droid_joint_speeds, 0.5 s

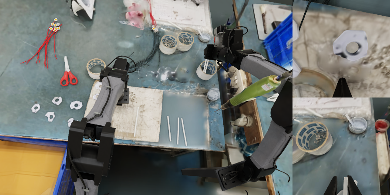R joints -4 122 90 -15 3 9, 563 -358 89, 68 -10 -73, -23 -97 -8, 18. L joints -24 134 109 -63 -1 -11, 423 127 20, 5 1 -100, -24 -97 -3, 0. Camera 141 162 755, 34 -21 -92, -27 -96 12

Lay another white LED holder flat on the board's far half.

[0.00, 0.00, 0.00, 0.00, 0.00, 0.00, 0.82, 0.00, -0.10, 0.01, -0.02, 0.00, 0.00, 1.00]
